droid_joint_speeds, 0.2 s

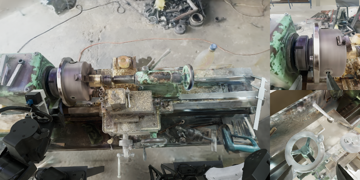R joints 123 74 28 -47 57 -39, 38 -108 1004, 72 43 -55, -1 79 62, 62. L joints -27 42 50 -33 -25 -10, 268 256 1227, 93 1 -38, 0 -100 -1, 35. Camera 70 -24 1766, 39 -1 -92, -4 -100 -1

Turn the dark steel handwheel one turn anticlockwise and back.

[0.01, 0.02, 0.00, 0.00, 0.00, 0.02, 0.33, 0.00, 0.00, 0.00, 0.00, 0.00, 0.00, 0.61]
